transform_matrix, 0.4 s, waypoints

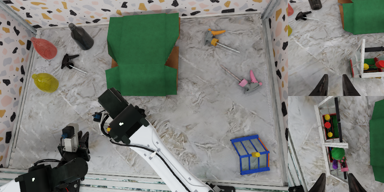R 230 -44 176, 7 25 -97, 99 -16 3, 39. L 198 146 135, 80 -3 -59, -8 -100 -6, 23. Camera 146 -210 844, 27 18 -95, 4 -98 -17
right matrix: 0.145 0.987 0.068 0.230 0.956 -0.157 0.247 -0.044 0.255 0.029 -0.967 0.176; gripper: 0.039
left matrix: 0.589 -0.082 0.804 0.198 -0.093 -0.995 -0.033 0.146 0.803 -0.055 -0.594 0.135; gripper: 0.023

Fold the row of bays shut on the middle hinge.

right matrix: 0.380 0.893 0.242 0.230 0.849 -0.440 0.292 -0.053 0.367 0.095 -0.925 0.183; gripper: 0.033
left matrix: 0.397 -0.021 0.917 0.197 -0.007 -1.000 -0.020 0.096 0.918 0.002 -0.397 0.128
